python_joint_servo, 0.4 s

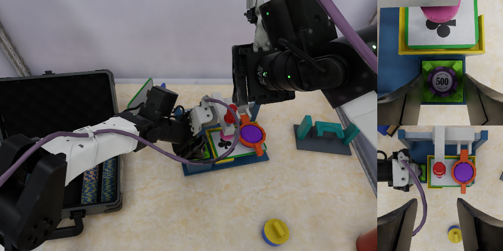R joints 31 97 119 -66 14 13, 372 -126 346, 70 17 -69, 21 -98 -2, 51. L joints -31 120 87 -12 36 31, 409 -41 96, 18 -80 -57, -98 -21 -1, 51. Camera 8 5 719, 61 -2 -79, -1 -100 2
right.servo_j([0.542, 1.692, 2.083, -1.158, 0.238, 0.233])
right.gripper.move(0.051)
left.servo_j([-0.549, 2.090, 1.525, -0.209, 0.620, 0.550])
left.gripper.move(0.051)

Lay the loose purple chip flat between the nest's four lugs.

right.servo_j([0.540, 1.688, 2.067, -1.147, 0.235, 0.229])
right.gripper.move(0.050)
left.servo_j([-0.516, 1.982, 1.504, -0.324, 0.642, 0.580])
